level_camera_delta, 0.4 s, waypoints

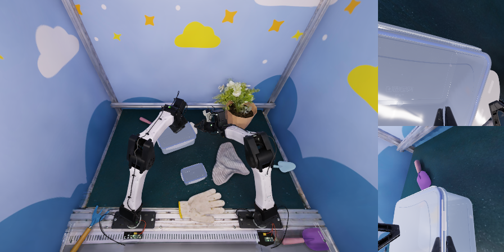R 57 772 634, -80 45 39, 57 77 27, 1. L -39 751 600, 16 93 34, 77 -33 55, 0. Camera 876, 1 77 64, 100 -1 0

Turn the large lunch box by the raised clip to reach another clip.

R510510440493544498499 L486494484493501504500
